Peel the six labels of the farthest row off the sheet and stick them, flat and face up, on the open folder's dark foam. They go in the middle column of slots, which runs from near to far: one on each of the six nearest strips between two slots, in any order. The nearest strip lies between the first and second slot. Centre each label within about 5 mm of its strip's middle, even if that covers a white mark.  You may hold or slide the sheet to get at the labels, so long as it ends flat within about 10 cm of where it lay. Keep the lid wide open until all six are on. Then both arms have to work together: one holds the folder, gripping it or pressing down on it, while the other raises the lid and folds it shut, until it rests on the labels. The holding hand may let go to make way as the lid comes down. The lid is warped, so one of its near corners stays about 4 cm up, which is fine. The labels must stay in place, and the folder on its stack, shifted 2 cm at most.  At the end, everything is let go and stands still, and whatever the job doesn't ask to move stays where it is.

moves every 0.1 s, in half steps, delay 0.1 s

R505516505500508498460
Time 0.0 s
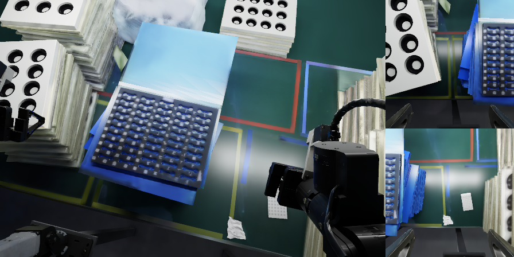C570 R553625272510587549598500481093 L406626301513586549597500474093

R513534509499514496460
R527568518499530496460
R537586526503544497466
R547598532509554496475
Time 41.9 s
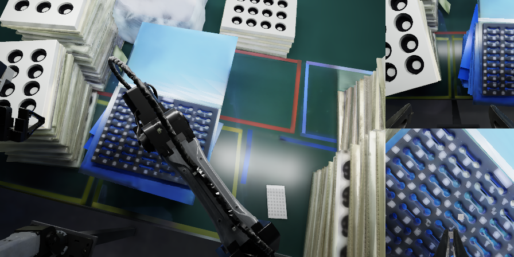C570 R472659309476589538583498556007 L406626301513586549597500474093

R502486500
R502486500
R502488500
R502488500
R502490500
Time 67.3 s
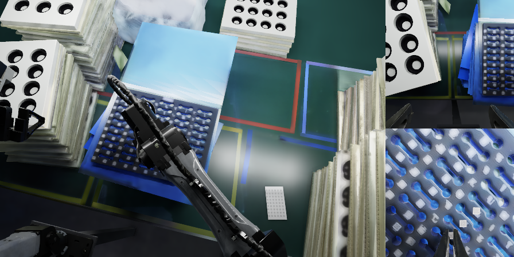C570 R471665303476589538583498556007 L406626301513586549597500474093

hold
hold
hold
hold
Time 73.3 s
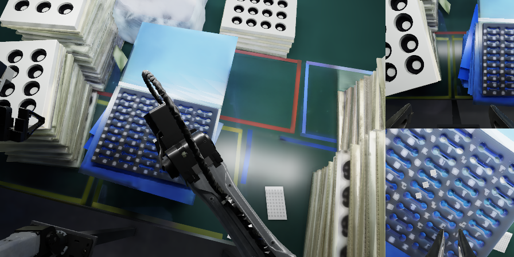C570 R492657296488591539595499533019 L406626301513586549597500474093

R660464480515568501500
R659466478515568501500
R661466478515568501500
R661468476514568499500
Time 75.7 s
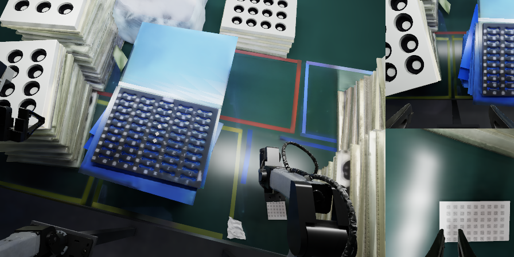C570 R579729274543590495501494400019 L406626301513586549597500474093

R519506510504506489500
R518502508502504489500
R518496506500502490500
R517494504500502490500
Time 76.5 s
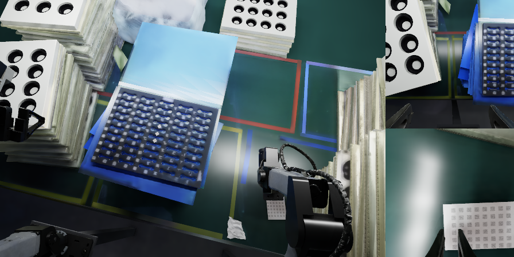C570 R580732275544590497498498400019 L406626301513586549597500474093

R516492498496500491500
R510494500497500495500
R506496499
R502500493
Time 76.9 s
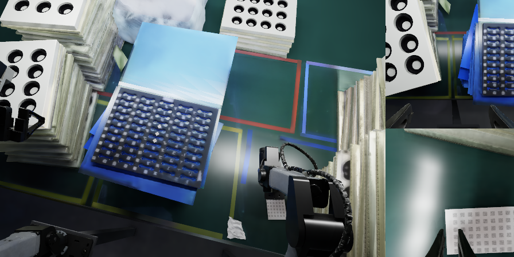C570 R582731276547588497498498400019 L406626301513586549597500474093

R500502492
R499502494
R497502497
R497502497
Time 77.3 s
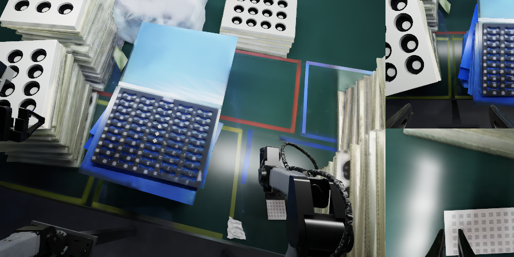C570 R582731276548588496497497400019 L406626301513586549597500474093

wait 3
R495508497500498500500
R493512496500494500500
R490518492500492500500
R490518494502492500500
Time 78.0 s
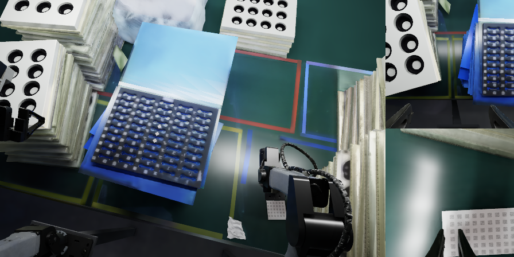C570 R582732274548588496498496400019 L406626301513586549597500474093

R492516500502494500500
R494510508504494501500
R494506510504496501500
R494502510
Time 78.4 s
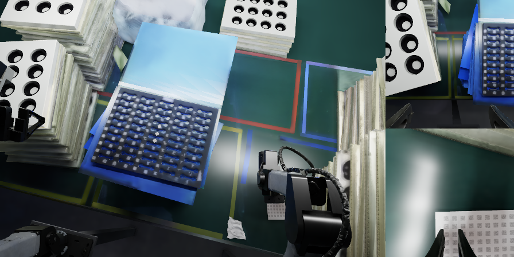C570 R582734273548588496500495400019 L406626301513586549597500474093

R493502506
R493502506
R493502506
R493502504
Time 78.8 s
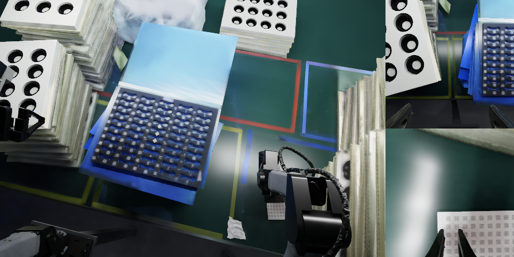C570 R582734274548588497501496400019 L406626301513586549597500474093

R494504501
R496506499
R498508500
R498508500
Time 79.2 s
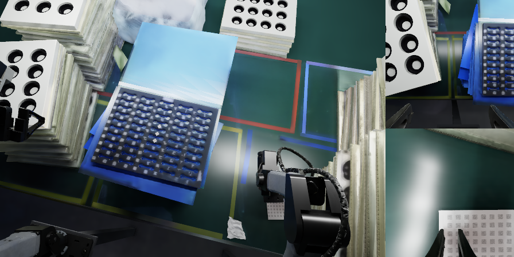C570 R581734274548588498501497400019 L406626301513586549597500474093

R498508499
R496508499
R496506501
R496504499
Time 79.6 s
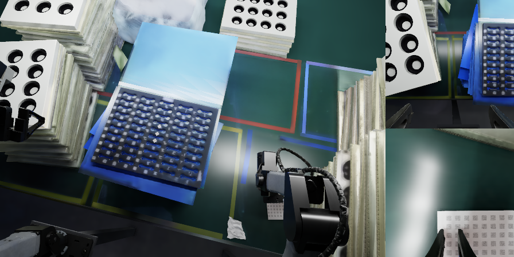C570 R581735274548588498501497400019 L406626301513586549597500474093

R498504499
R498504499
R498504499
R498504499
R498504499
R498504500
R498504500
R498504500
R498502499
R498502499500500500487
R498502500500500500487
R497502495498500500494
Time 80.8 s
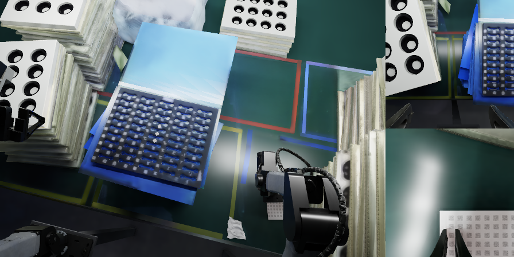C570 R581735275549587499502498400009 L406626301513586549597500474093

R499502494
R499502494
R499502494
R498494499
R499484502
R499450502
R497416503499498502500
R495368505500478500500
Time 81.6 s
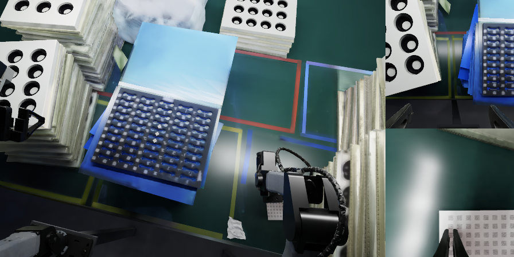C570 R581735273548588497502495400007 L406626301513586549597500474093

R496328517506458499500
R490314519507442496500
R485318514503434495500
R475330508499430496500
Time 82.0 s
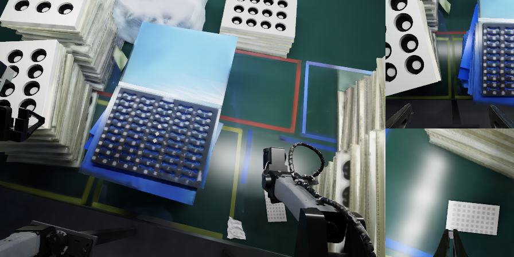C570 R579712275546589508519499402007 L406626301513586549597500474093

R470336503495428495500
R466336504497428495500
R464328513499428496500
R457324518503428495500
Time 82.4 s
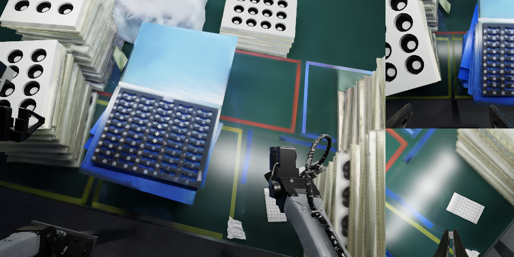C570 R573690276540589521551497414007 L406626301513586549597500474093

R452324516503428495500
R433336512503428495500
R420346511501428496500
R396368513503430497500
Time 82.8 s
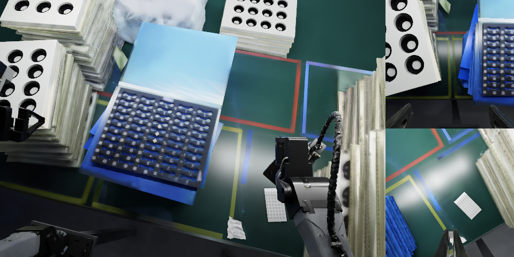C570 R564666281530589533577498437007 L406626301513586549597500474093

R382384514503432497500
R370418515505432497500
R363446520504434499500
R362466523506436499500
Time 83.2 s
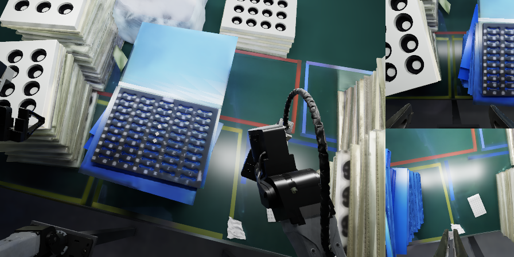C570 R542653285516590541595497469007 L406626301513586549597500474093

R358468532508438500500
R355462537513438503500
R354458541515438505500
R352456542516436506500
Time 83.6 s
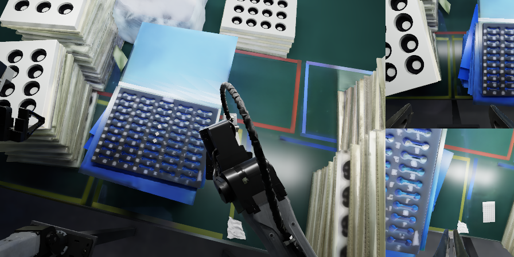C570 R518654287503592540600496503007 L406626301513586549597500474093

R348456545516436508500
R346458545517436510500
R346460543515434511500
R365468536514446509500
